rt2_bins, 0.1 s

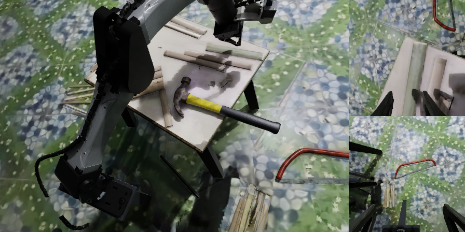R 278 -354 299, 46 0 -89, -1 -100 -1, 93. L 525 78 67, 20 -35 -91, -97 -17 -15, 42. Camera 56 0 547, 33 30 -89, 36 -91 -17

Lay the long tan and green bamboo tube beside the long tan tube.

0 128 128 128 128 128 128 0 127 128 120 129 131 128 139
